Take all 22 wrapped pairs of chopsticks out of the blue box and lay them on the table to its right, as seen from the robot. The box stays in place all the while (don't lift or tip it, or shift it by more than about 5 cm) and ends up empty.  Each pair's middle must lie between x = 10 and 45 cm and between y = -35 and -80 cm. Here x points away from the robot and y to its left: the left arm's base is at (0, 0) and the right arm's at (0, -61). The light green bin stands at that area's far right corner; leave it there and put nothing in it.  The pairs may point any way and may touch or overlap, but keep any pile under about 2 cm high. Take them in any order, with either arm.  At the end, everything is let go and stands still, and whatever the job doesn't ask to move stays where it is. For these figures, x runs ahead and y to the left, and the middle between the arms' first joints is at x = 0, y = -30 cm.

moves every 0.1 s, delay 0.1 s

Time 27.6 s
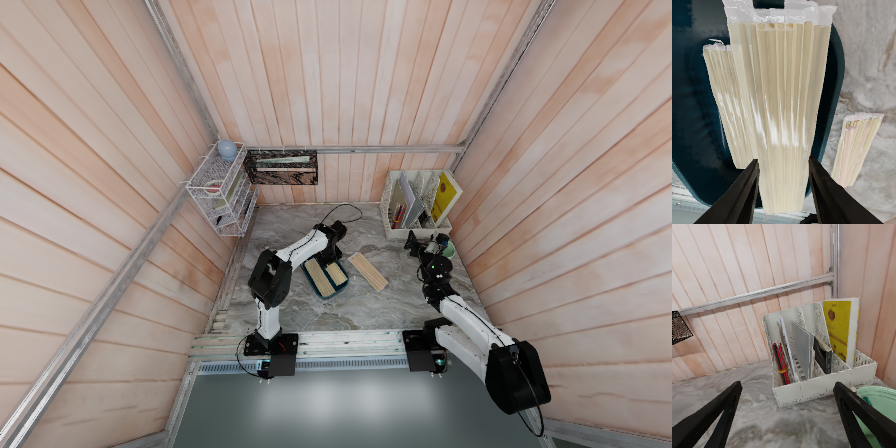C551 R590660366509494599597521493092 L497701352507600507583491555047

L553501447494497505500
L555506451495494505500
L555511457495492506500
L554514460495491507500
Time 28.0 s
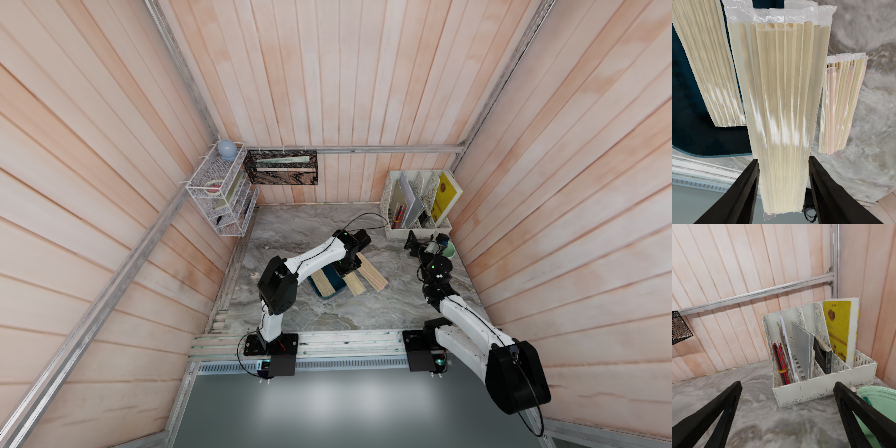C551 R590660366509494599597521493092 L517695337509599505585490552047

L554514459496491507500
L553513459497491507500
L536519468497492507500
L519526478497493508500
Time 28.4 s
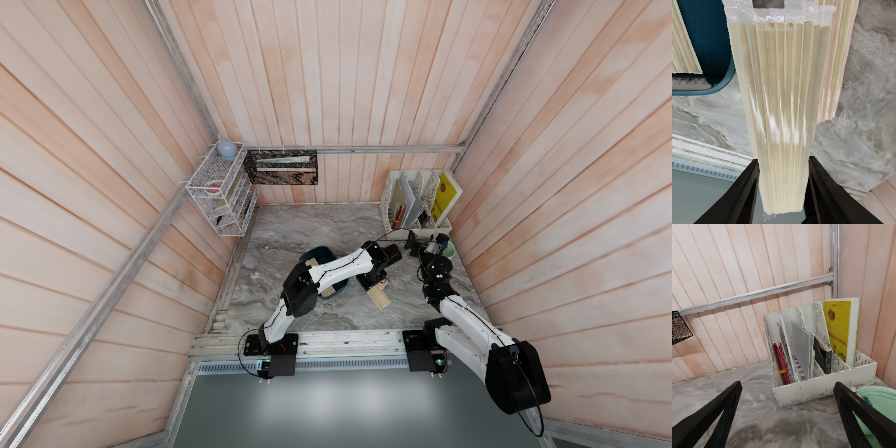C551 R590660366509494599597521493092 L539695325510599504584489554047

L498540491497493509500
L490549500498494509500
L488556503499496507500
L488559506500497506500
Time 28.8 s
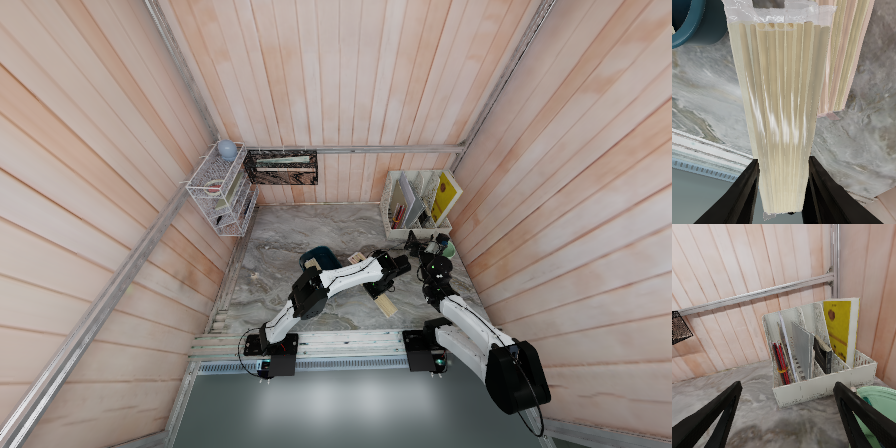C551 R590660366509494599597521493092 L542704319505600502582495557047

L493553507501497504500
L497547508501498502500
L498541506501498502500
L496539504501498504500
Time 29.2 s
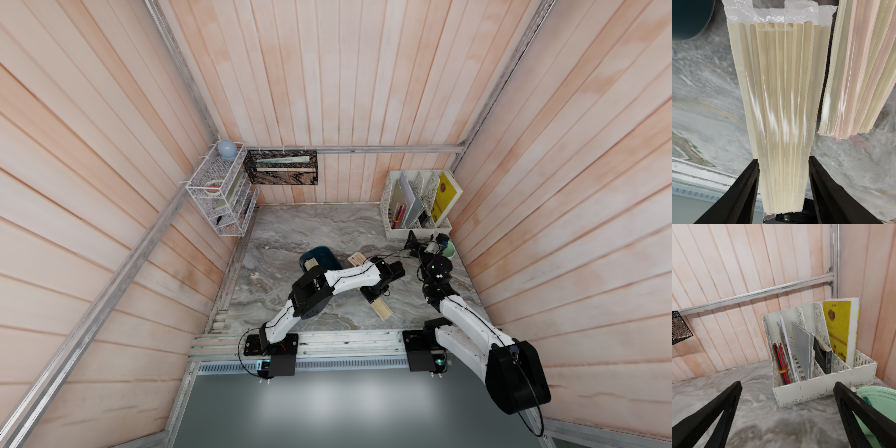C551 R590660366509494599597521493092 L541713320506600502582494557047

L493536503500498505500
L492533503500499505500
L490529502500499506500
L490525502499499506500
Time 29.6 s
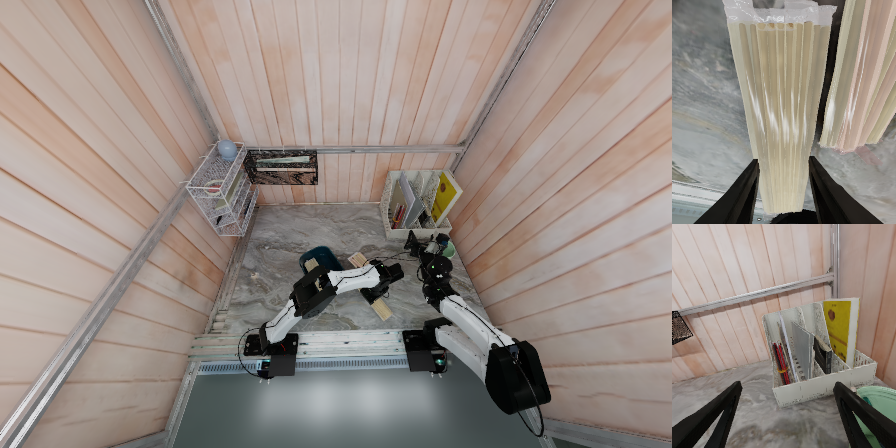C551 R590660366509494599597521493092 L542718321508600503581492558047

L489523501499499507500
L488522501499499507500
L488521500499499507500
L488521501499499507500
